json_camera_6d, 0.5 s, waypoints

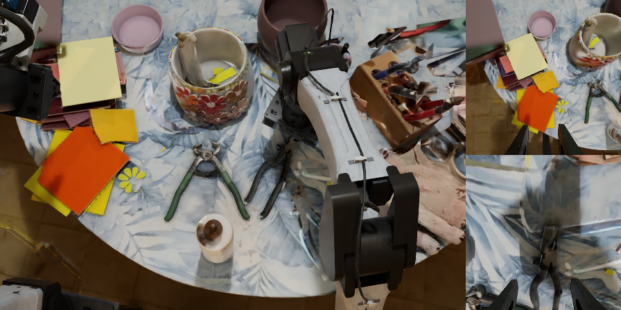R 112 -45 866, 1 30 95, 88 45 -15, 55. L -265 -97 644, 12 -17 98, 97 21 -9, 32. Camera 870, 0 -33 -94
{"right": {"position": [0.112, -0.045, 0.866], "rotation": [0.476, -0.839, 0.263, 0.880, 0.450, -0.153], "gripper": 0.055}, "left": {"position": [-0.265, -0.097, 0.644], "rotation": [0.187, -0.964, -0.190, 0.975, 0.207, -0.086], "gripper": 0.032}}

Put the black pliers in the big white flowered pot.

{"right": {"position": [0.119, -0.040, 0.876], "rotation": [0.521, -0.808, 0.274, 0.853, 0.486, -0.188], "gripper": 0.056}, "left": {"position": [-0.265, -0.097, 0.644], "rotation": [0.188, -0.964, -0.191, 0.975, 0.207, -0.087], "gripper": 0.032}}
